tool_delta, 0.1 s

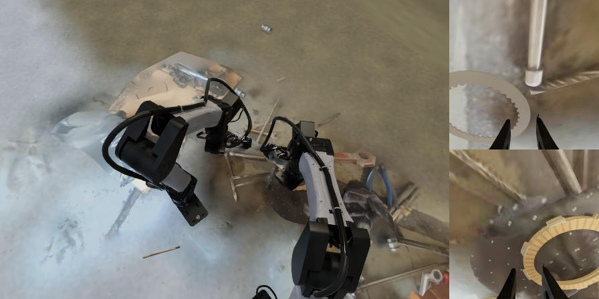R 201 757 222, 1 100 -1, 72 0 69, 25. L -31 788 351, -2 100 -1, -13 -1 -99, 26. Camera 812, 0 92 40, 100 0 0

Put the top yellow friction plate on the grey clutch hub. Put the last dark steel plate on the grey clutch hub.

R499499502500499501501 L500500500500500500501
